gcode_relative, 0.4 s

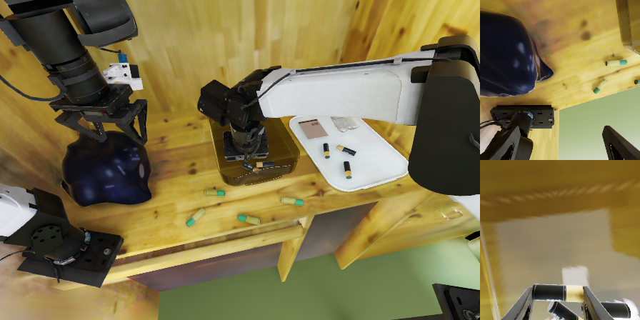R 290 72 31, 37 10 -93, 23 -97 -1, 49. L 159 279 201, -1 0 -100, -1 -100 0, 85. Camera -77 -5 439, 64 17 -75, 17 -98 -7

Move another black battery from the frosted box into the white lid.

T1 G91 G1 X9.6 Y-44.1 Z30.8 A-0.5 B1.0 C-5.9 S37.8
T2 G91 G1 X0.0 Y0.0 Z0.0 A0.0 B0.0 C0.0 S85.2
